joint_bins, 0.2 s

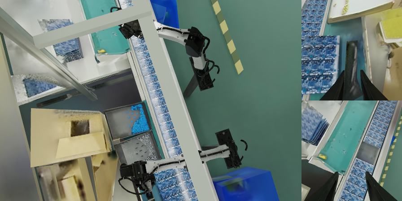R joints -37 106 95 -48 17 23, 340 -551 181, 22 -53 -82, -91 -41 3, 62. L joints -7 149 143 -89 -42 -100, 488 289 86, 1 67 -74, 100 2 4, 34. Camera 414 100 1706, -5 -15 -99, -95 30 0

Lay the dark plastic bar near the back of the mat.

128 128 128 128 128 128 168 128 126 125 131 128 129 76
